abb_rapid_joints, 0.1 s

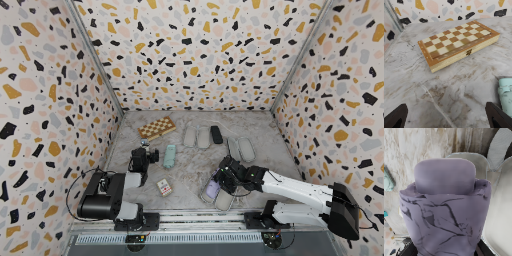R joints 55 66 39 -34 -2 89, 153 -76 102, 26 42 -87, -47 -73 -49, 54. L joints -4 81 15 39 -8 1, 351 304 82, 89 9 -44, 7 -100 -7, 94. Camera -145 62 870, 64 -2 -77, -1 -100 1
T_ROB_R: MoveAbsJ [54.9,65.5,38.8,-34.2,-2.0,88.6], vmax, fine, tool0;
T_ROB_R: g_MoveTo 54.3;
T_ROB_L: MoveAbsJ [-4.0,81.0,15.5,38.7,-8.4,1.5], vmax, fine, tool0;
T_ROB_L: g_MoveTo 94.0;

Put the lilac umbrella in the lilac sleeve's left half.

T_ROB_R: MoveAbsJ [54.9,67.4,33.9,-28.4,-1.8,89.2], vmax, fine, tool0;
T_ROB_R: g_MoveTo 13.3;
